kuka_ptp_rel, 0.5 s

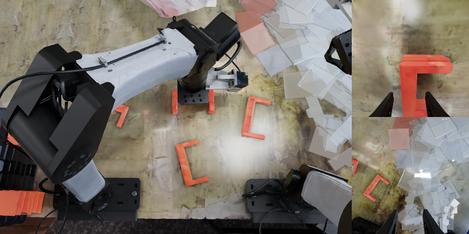R joints -20 75 72 -74 -13 -44, 253 -268 200, 29 14 -95, 43 -90 0, 37. L joints -44 104 67 -51 -2 45, 236 -1 38, 4 0 -100, -100 -1 -4, 45. Camera -1 -2 708, 25 6 -97, 1 -100 -6

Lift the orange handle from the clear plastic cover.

R: PTP_REL {A1 12.97, A2 -13.94, A3 -18.77, A4 11.24, A5 6.89, A6 24.18}
R: GRIP(46.2)
L: PTP_REL {A1 1.03, A2 -3.47, A3 2.48, A4 -4.07, A5 1.76, A6 0.10}
L: GRIP(46.0)
